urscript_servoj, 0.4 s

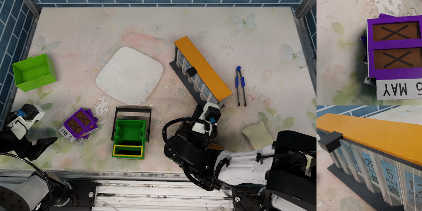R joints 68 99 25 35 73 52, 255 -106 92, 97 -15 -19, -19 -95 -24, 0. L joints 55 69 36 -60 42 101, 179 366 94, 51 -42 -75, -69 -73 -6, 86. Camera 14 -2 709, 38 3 -93, 3 -100 -3
servoj([1.1830, 1.7337, 0.4343, 0.6148, 1.2727, 0.9117]) # right
rq_move(255) # right
servoj([0.9618, 1.2065, 0.6269, -1.0515, 0.7342, 1.7573]) # left
rq_move(15) # left

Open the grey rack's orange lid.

servoj([1.0887, 1.8625, 0.6625, 0.5583, 1.2640, 0.6583]) # right
rq_move(17) # left
